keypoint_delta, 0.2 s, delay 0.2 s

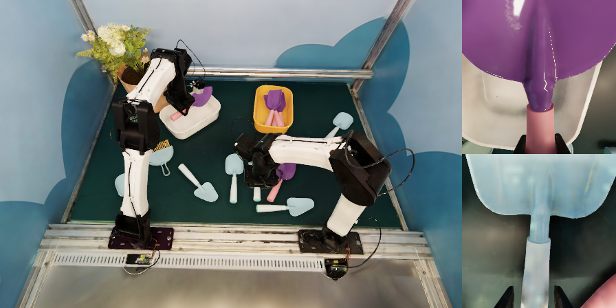R 109 793 374, -1 100 0, 100 1 -4, 35. L -174 703 644, 1 100 8, 72 4 -69, 22. Camera 820, 1 84 54, 100 -2 0

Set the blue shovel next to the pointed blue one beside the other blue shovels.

R508457496506502493515497495 L508592517484500488503503472
